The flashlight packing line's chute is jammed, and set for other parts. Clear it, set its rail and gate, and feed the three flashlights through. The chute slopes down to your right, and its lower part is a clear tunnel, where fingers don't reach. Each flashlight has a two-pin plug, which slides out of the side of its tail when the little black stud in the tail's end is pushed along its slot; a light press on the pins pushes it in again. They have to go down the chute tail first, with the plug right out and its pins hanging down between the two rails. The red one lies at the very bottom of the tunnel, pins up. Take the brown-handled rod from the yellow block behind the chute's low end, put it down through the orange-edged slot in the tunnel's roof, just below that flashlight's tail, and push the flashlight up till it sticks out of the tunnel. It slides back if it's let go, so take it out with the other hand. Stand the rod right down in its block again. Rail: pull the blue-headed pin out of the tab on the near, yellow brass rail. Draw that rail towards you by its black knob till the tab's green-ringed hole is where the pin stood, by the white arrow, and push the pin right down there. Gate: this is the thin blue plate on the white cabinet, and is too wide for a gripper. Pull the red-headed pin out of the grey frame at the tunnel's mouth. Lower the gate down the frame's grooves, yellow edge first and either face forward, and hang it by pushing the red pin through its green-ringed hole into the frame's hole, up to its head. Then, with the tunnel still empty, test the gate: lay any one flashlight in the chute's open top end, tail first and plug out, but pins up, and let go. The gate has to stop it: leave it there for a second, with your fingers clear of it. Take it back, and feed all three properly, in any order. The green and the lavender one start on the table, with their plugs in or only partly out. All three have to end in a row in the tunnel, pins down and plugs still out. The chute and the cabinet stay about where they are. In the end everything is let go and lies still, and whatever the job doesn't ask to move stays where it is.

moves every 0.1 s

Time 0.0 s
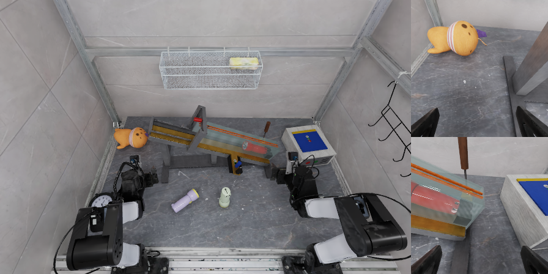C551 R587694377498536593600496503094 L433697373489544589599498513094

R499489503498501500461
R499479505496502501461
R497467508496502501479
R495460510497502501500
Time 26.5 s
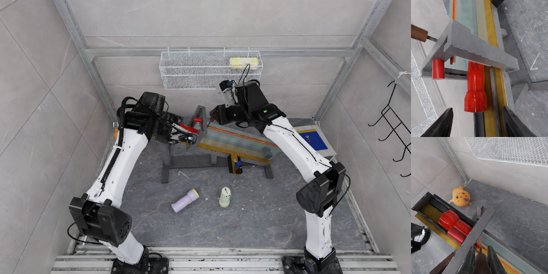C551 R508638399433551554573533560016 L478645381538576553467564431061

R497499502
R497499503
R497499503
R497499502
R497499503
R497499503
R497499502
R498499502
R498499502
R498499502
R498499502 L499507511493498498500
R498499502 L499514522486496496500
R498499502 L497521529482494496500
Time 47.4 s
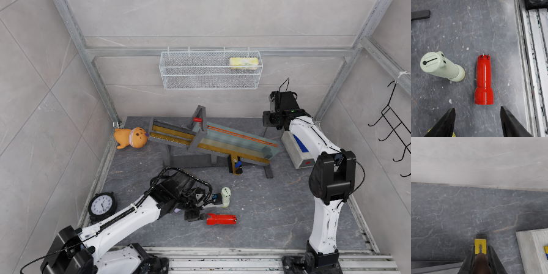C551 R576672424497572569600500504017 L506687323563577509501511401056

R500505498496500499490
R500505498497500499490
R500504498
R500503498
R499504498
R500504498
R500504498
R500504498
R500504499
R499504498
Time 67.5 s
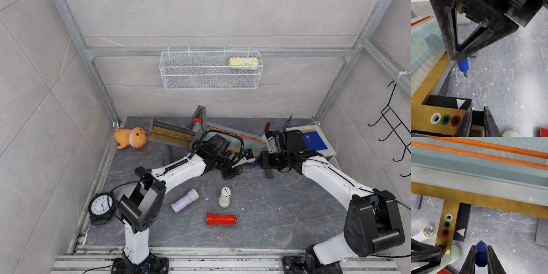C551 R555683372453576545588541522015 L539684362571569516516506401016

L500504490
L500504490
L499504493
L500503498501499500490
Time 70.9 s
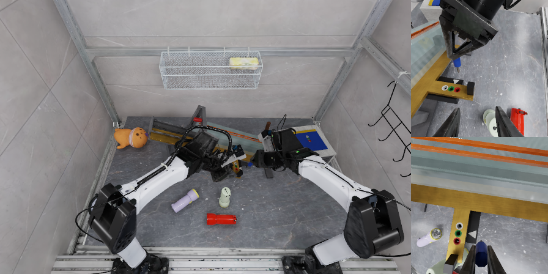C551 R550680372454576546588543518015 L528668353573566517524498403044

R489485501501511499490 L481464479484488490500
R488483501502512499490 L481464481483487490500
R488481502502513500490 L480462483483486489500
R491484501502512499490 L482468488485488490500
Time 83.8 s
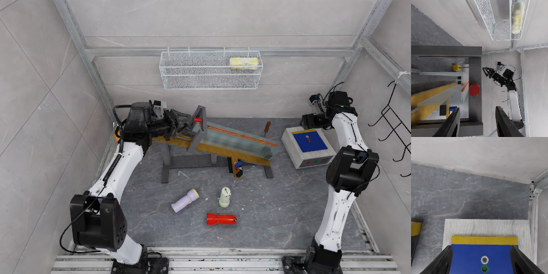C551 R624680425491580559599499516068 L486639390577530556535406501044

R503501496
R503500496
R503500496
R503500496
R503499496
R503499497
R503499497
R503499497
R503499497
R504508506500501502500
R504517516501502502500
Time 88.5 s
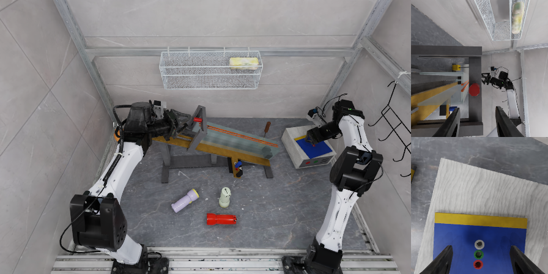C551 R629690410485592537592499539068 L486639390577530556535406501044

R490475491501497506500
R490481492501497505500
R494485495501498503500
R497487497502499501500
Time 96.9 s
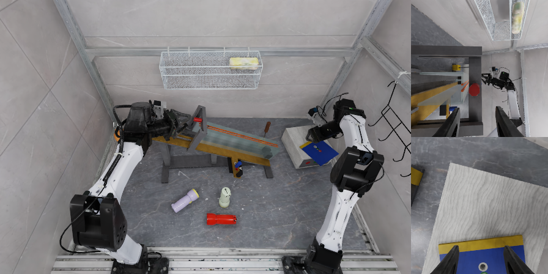C551 R627689408482591538592502539045 L486639390577530556535406501044

R493488488510512510482
R496486493513515510500
R497488497515518511500
R497490498516519511500
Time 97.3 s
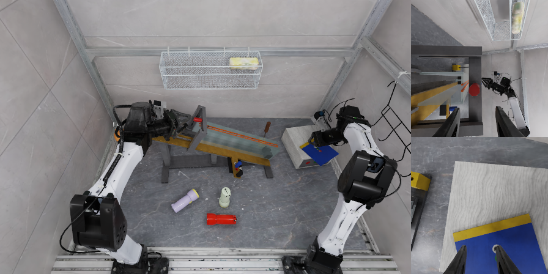C551 R625687402482586548597507525036 L486639390577530556535406501044

R497491498516520512500
R499488498517521512500
R502487499518523511500
R504487498518524510500
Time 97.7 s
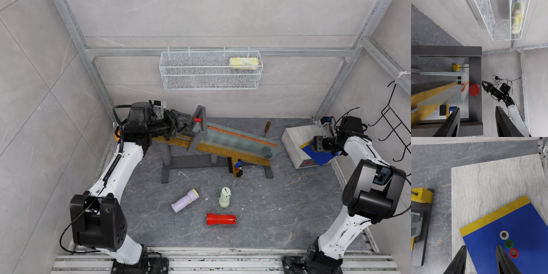C551 R624686396486578561599514505036 L486639390577530556535406501044

R505487498518524510500
R506487498518525509500
R506487497518525509500
R505487496518525510500
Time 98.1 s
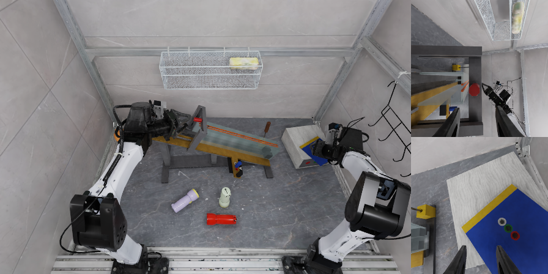C551 R624685392495569573596524484036 L486639390577530556535406501044

R504486496518525510500
R504485496518525510500
R503485496518524510500
R503485495518524510500
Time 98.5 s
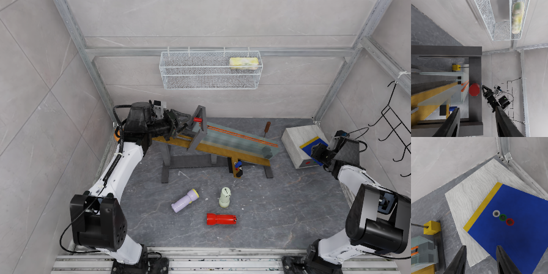C551 R624683388507559581587537466036 L486639390577530556535406501044

R504486494518525510500
R504487492518525510500
R505486491518525509500
R506486490518526509500
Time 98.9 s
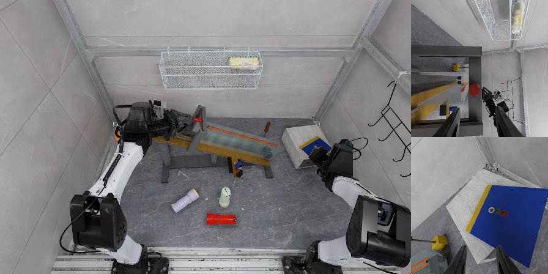C551 R623682383520549585573550454036 L486639390577530556535406501044

R507485489518526509500
R507486488518527510500
R508487486518527510500
R508488485518527510500
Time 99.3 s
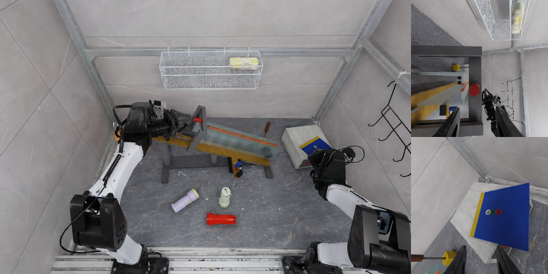C551 R623679380535540584556563446036 L486639390577530556535406501044

R508489483518527510500
R508490482518527510500
R508491481517527511500
R508492481517528511500
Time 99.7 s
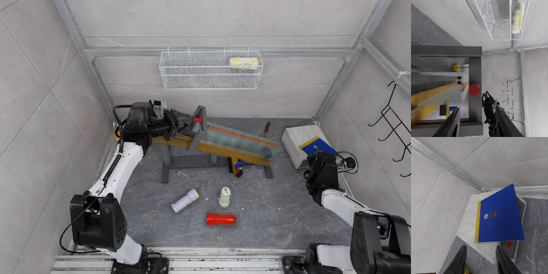C551 R623677376550533580537575445036 L486639390577530556535406501044

R508500482517527511500
R508508483517526511500
R508518486518524511500
R507524489519522512500
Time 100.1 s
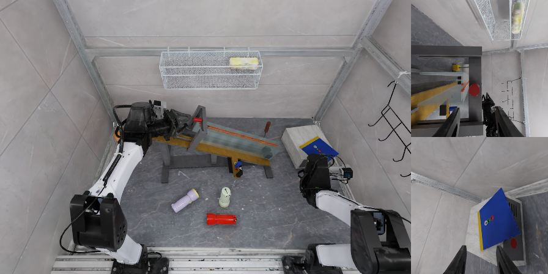C551 R623679373563528572517586452036 L486639390577530556535406501044

R505527494521519511500
R504525496523517511500
R504524499524515510500
R503520500524513509500
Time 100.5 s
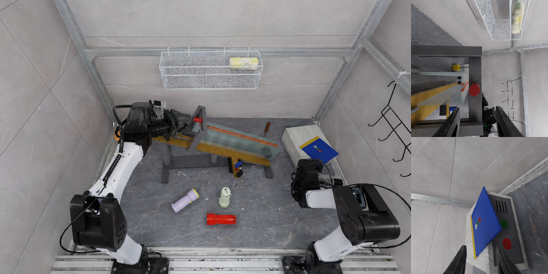C551 R624689373571524567501594465036 L486639390577530556535406501044

R503513499520510507500
R501508500519508506500
R501506500518507505500
R500510501515507504500
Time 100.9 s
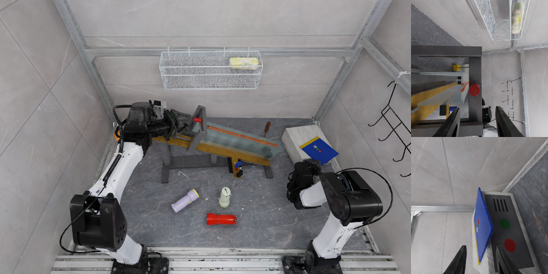C551 R624693374574517565493598481036 L486639390577530556535406501044

R500510501512506504500
R500506502512506504500
R500502502510504502500
R500502501506503501500
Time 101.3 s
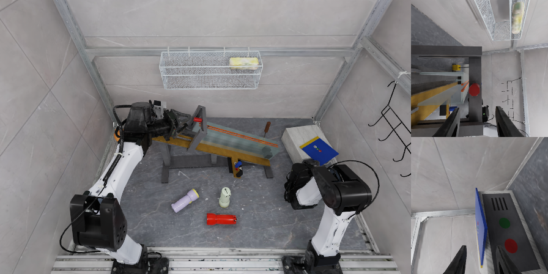C551 R624694376576514564489599492036 L486639390577530556535406501044

R499501500504502500500
R499503497501502500500
R500506495499502499500
R500508494498502499500
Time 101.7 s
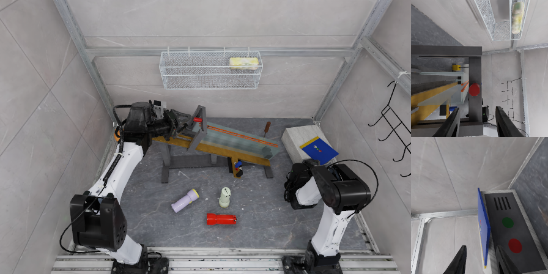C551 R624693376576512564489599495036 L486639390577530556535406501044

R499508495497501499500
R499509495497501499500
R499509495497501499500
R499509495497501499500
R499509495497501499500
R499509495497501499500
R499508495497501499500
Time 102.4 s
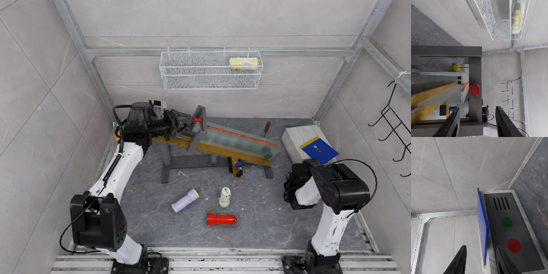C551 R624694376576512564489599494036 L486639390577530556535406501044

R500507495
R501503497
R501502498
R501502498
R501502498
R501502498
R500502498
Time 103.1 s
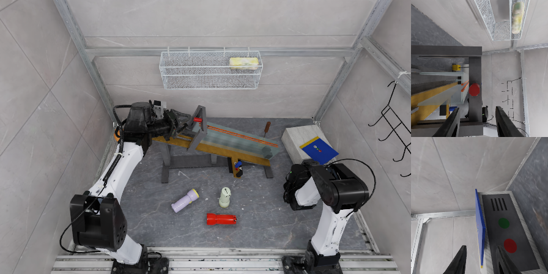C551 R624695375577513563489599493036 L486639390577530556535406501044

R500502498
hold
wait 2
R506504509497499502500 L505502509501499501500
R511506518495497504500 L510504518502497501500
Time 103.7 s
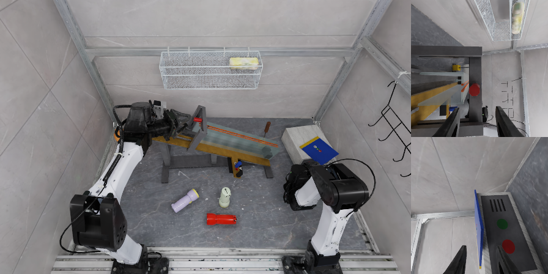C551 R624696375577514563489599492036 L486639390576530557536407502044

R514504523496496503500 L514506522502497502500
R515502523499496501500 L517508524502497501500
R511502519501496499500 L516505521502498500500
R510503517501496497500 L513502519503498500500
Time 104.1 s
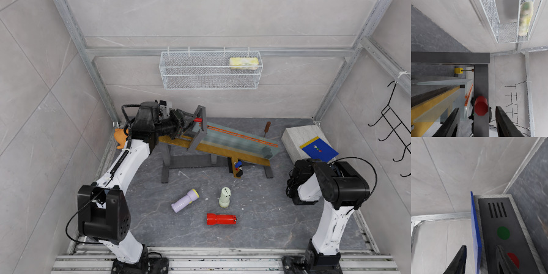C551 R629698380576516563489599489036 L490643395575532558538407503044

R506498514503497498463 L512499517503498500500
R504492512504497499463 L513498516503498499500
R501492509503497499485 L510497513
R500508505495496500500 L506498510
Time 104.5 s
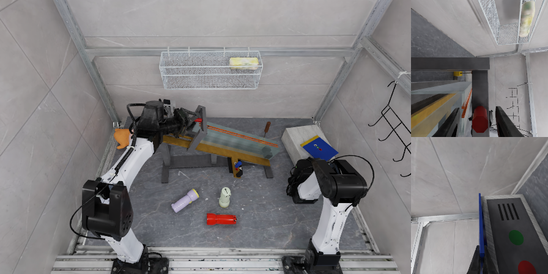C551 R631694382577510563491600496004 L493644397575532558538407502044

R499509504495496500500 L503497509502499499460
R499509504495496501500 L503496508502499499460
R500509504496496501496 L503497507501499500478
R499509504496496501496 L502500507500499500486
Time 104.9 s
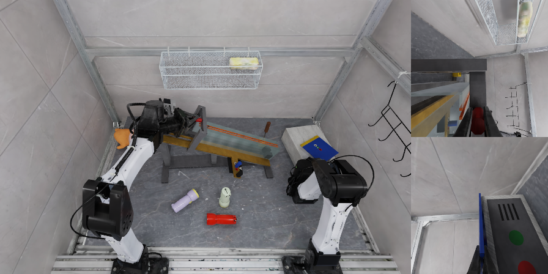C551 R631694382577509563491600496004 L493643398575530559537407500015

R499509504496496501496 L502499507500499500486
R500509504495496501496 L502499507501499500486
R499499504494496501496 L497497502500501500490
R499490503492496501496 L491495496500503501490
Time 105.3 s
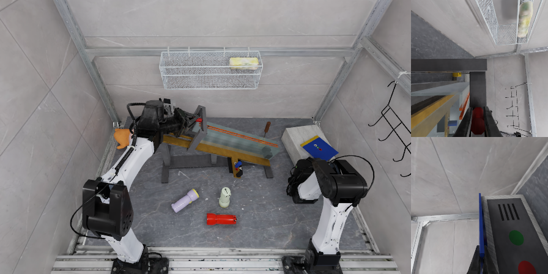C551 R631694382577510563491599495004 L493643398575531558537407501015

R499480503492496501496 L486492496500503501490
R499472503494497501496 L483491495500503501490
R500468503497498501496 L482489495
R501469503 L483488494
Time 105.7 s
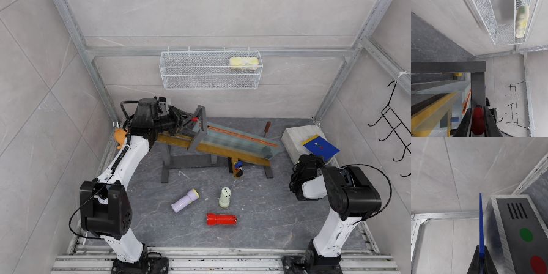C551 R630688381576515563491599488004 L488641398576531557538407501015

R501471505 L485487494500501502490
R501477506 L493487494
R501483506 L495482494502503502490
R501485506503498501496 L495482495502503502490
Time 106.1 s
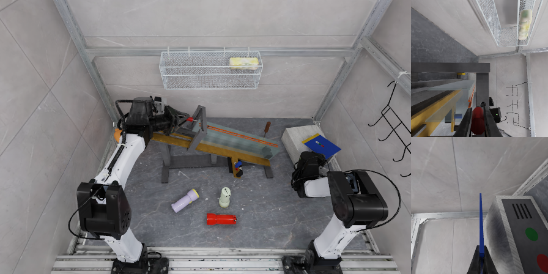C551 R630685381576517563491598485004 L484640397575534557540408503015

R501484506504498501496 L493481496502502502490
R501483506505498500496 L493486497501502503490
R502482506506499500497 L495490497500502503490
R502481506506499500496 L497493498
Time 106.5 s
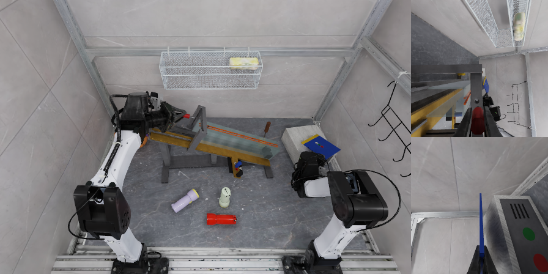C551 R630686381575518563491598483004 L482636397574535557542409501015

R502481506506499501496 L499497499
R503481503508501501496 L500500500499501500490
R504481500510503502496 L501498501500499499490
R504480500510502502496 L501497501
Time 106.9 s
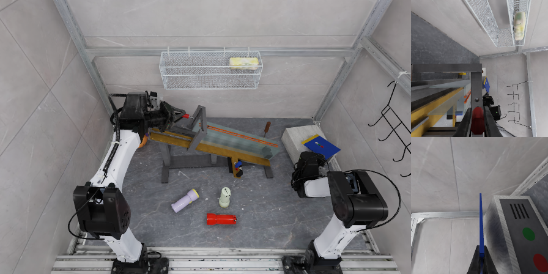C551 R630686381576518563491598484004 L481636396574536557543410502015

R504481500510502502496 L501497502
R504481501510502501496 L501497502
R504481501509502501496 L501497502
R504482501509502501496 L500497502
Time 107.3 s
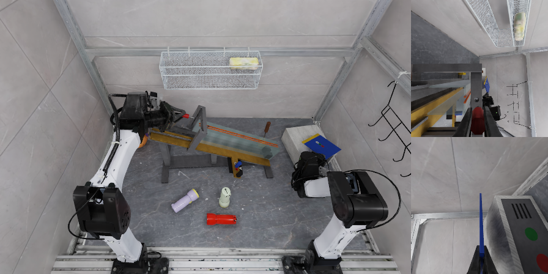C551 R630685381576517563490598485004 L481636396574536557542409502016

R503483501508501501496 L500497502
R503483501508501501496 L500498501
R503484501507501501496 L501498501
R503484500507501501496 L501498501
